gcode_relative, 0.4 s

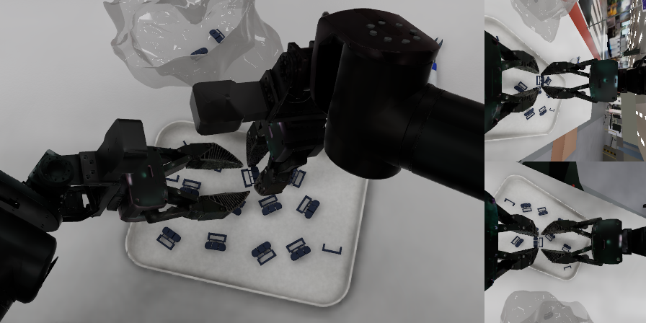R 458 39 50, -9 33 -94, 97 26 0, 27. L 450 64 45, 22 -84 -50, -97 -26 0, 38. Camera 152 -6 852, 37 8 -92, 3 -100 -7

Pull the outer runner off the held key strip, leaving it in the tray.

T1 G91 G1 X-0.5 Y-0.5 Z-0.4 A0.0 B0.0 C0.0 S16.2
T2 G91 G1 X0.4 Y-0.1 Z-1.1 A0.2 B0.2 C0.2 S13.3
